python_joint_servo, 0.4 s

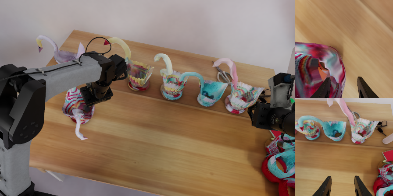R joints -5 73 74 -49 -6 -7, 349 -318 261, 66 6 -75, 9 -100 0, 39. L joints -22 117 91 -66 -20 -65, 375 222 76, 11 33 -94, 69 -70 -17, 45. Camera -3 -1 715, 57 2 -82, 18 -98 10
right.servo_j([-0.080, 1.282, 1.298, -0.864, -0.108, -0.125])
right.gripper.move(0.039)
left.servo_j([-0.385, 2.045, 1.594, -1.145, -0.353, -1.141])
left.gripper.move(0.045)

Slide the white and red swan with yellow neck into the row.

right.gripper.move(0.040)
left.servo_j([-0.375, 2.007, 1.500, -1.059, -0.350, -1.070])
left.gripper.move(0.046)
